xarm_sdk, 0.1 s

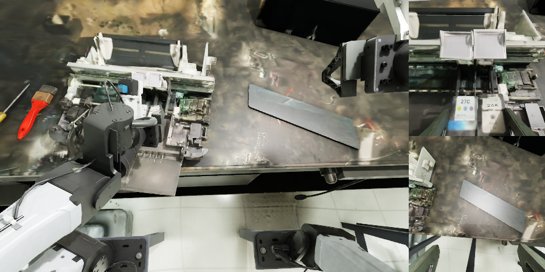R 275 -256 304, 52 4 -85, 7 -100 -1, 92. L 316 126 120, 83 -13 -54, -14 -99 2, 64. Camera 66 -4 568, 38 -2 -92, -4 -100 1
right.set_servo_cartesian([275.4, -255.9, 304.4, -179.7, -31.3, 4.0])
right.set_gripper_position(850)
left.set_servo_cartesian([315.7, 125.5, 120.4, 178.3, -57.4, -6.6])
left.set_gripper_position(591)

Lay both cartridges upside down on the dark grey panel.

right.set_servo_cartesian([263.4, -205.8, 289.5, -173.2, -39.9, 9.5])
left.set_servo_cartesian([319.4, 131.5, 152.8, 168.0, -55.1, 10.0])
left.set_gripper_position(554)
